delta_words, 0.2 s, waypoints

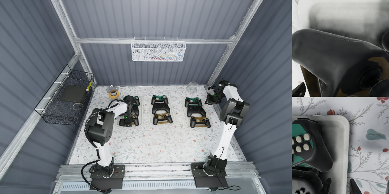R 520 806 605, -20 96 20, 98 21 1, 25. L -132 831 454, 0 99 11, 0 -11 99, 95. Camera 867, 0 77 64, 100 0 0

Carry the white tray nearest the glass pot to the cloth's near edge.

R tipaway 0 open 1 L right 4 up 54 near 11 cw 1 close 1
